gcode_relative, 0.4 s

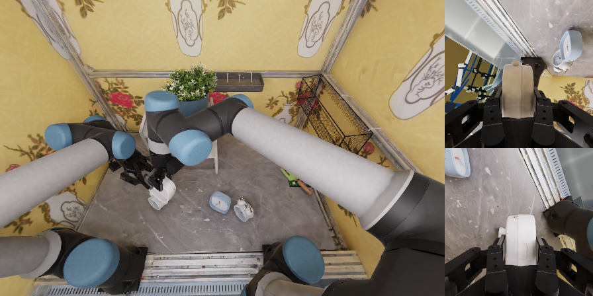R 210 122 299, -19 19 -96, -84 48 26, 37. L 230 172 272, -55 -71 -45, 84 -48 -27, 37. Camera -65 -63 799, 65 -2 -76, -2 -100 1

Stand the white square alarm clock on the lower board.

T1 G91 G1 X0.0 Y0.0 Z0.0 A0.2 B0.0 C0.0 S59.1
T2 G91 G1 X0.0 Y0.0 Z0.0 A0.0 B0.0 C0.0 S0.3
